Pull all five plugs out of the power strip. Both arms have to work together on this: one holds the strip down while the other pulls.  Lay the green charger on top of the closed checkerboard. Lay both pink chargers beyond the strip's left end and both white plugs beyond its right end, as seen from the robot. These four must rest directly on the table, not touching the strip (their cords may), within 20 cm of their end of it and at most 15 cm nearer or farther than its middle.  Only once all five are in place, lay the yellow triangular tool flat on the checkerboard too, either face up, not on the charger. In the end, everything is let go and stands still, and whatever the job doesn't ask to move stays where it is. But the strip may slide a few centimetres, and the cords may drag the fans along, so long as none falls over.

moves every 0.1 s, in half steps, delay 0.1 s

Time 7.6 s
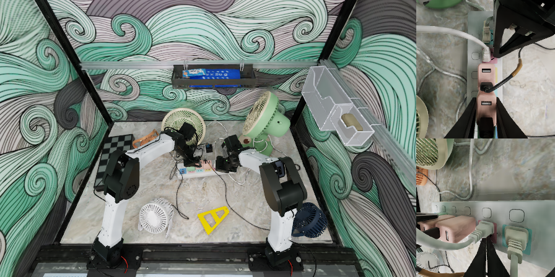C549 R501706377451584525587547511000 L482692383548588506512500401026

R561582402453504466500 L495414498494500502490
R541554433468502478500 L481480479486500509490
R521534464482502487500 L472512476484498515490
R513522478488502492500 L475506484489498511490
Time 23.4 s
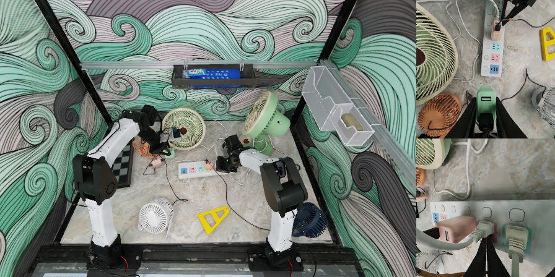C549 R502706377453585525588546510000 L441676382542590505521496402026

R496514491494500500500 L337486453473466542490
R496514491494500500500 L337486455474460549490
R496514491494500500500 L340488456476454554490
R496514491494500500500 L339500454476450556490
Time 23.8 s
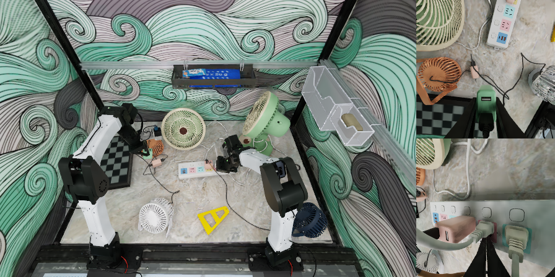C549 R502706377453585525588546510000 L417674379523597503540493408026

R496514491494500500500 L338504457479444557490
R496514491494500500500 L335504460483442558490
R496514491494500500500 L333514461482440558490
R496514491494500500500 L331528460477440558490
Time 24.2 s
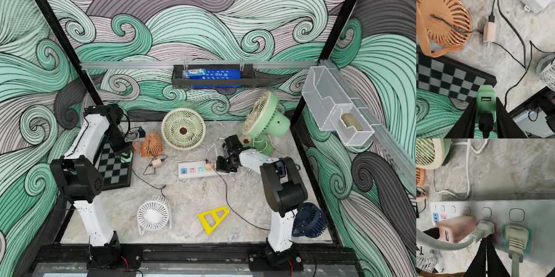C549 R502706377453585525588546510000 L393675377498600499563500423026

R496514491494500500500 L354568459463454544490
R496514491494500500500 L381606462453468529490
R496514491494500500500 L421604468461482517490
R496514491494500500500 L451584472476492511490
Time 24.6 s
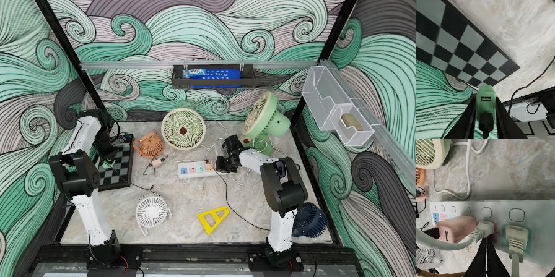C549 R502706377453585525588546510000 L374689374485597480577498436026

R496514491494500500500 L474550478491496510490
R496514491494500500500 L484534485497498508490
R496514491494500500500 L485518489498498507490
R496514491494500500500 L486508486497498508490
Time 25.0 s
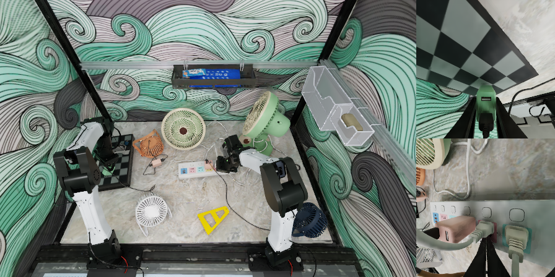C549 R502706377453585525588546510000 L372697373484596477578498437026

R496514491494500500500 L487502483496498506527
R496514491494500500500 L488500479494498507527
R496514491494500500500 L490500478493498505523
R496514491494500500500 L489500476493498505500
